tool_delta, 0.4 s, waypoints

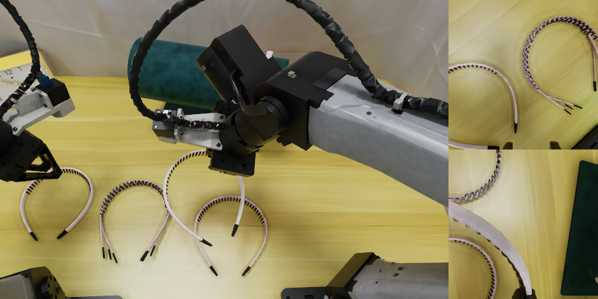R -9 444 281, -37 89 27, 10 -25 96, 4. L -263 439 246, 32 94 10, 79 -21 -57, 25. Camera 592, 2 84 54, 100 -2 0

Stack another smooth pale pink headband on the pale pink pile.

R463482507512475516496 L488441510517478516501
